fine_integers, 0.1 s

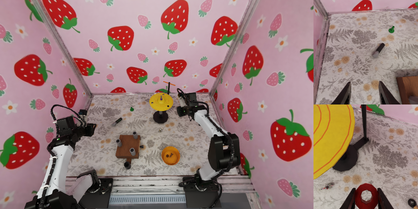R 420 -221 181, 61 22 -76, 32 -95 -1, 34. L 289 346 207, 75 -7 -66, -9 -100 0, 43. Camera -126 -56 898, 64 0 -77, -1 -100 -1
41978,-22101,18052,-28006,-4589,-10191,3402,28899,34581,20712,28260,-1321,12810,4343

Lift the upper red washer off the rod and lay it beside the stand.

41713,-22542,16525,-27548,-4646,-11444,2830,28901,34573,20714,28256,-1324,12810,4420
